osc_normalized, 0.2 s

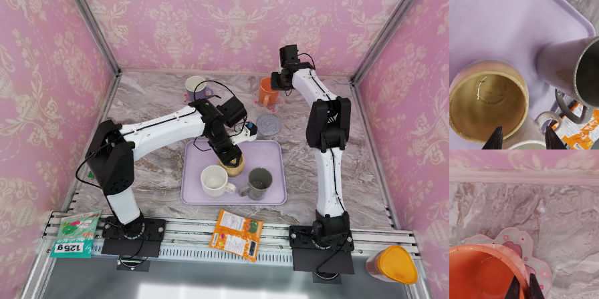R 604 -197 90, 58 1 -82, 3 -100 0, 9. L 211 -7 136, -7 -34 -94, -83 -50 25, 39. Camera -151 -1 841, 49 3 -87, 5 -100 0

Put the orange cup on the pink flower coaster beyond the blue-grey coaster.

[0.001, -0.003, 0.000, -0.004, -0.001, -0.003, 1.00, -0.001, 0.001, 0.003, 0.008, 0.003, -0.004, 0.16]
